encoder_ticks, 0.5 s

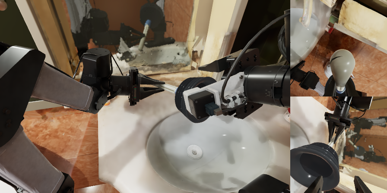R joints 29 39 59 -54 -6 -89, 186 -97 292, 66 51 -56, 50 27 83, 51. L joints -16 92 34 44 67 -108, 289 -12 173, 11 -99 -11, 52 -4 85, 16. Camera -84 22 543, 67 2 -74, 2 -100 0
2381,2488,2720,1436,1974,1031,51,1861,3092,2434,2550,2808,821,16

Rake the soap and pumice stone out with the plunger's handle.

2356,2507,2679,1496,1949,1010,46,1861,3092,2434,2550,2808,821,0
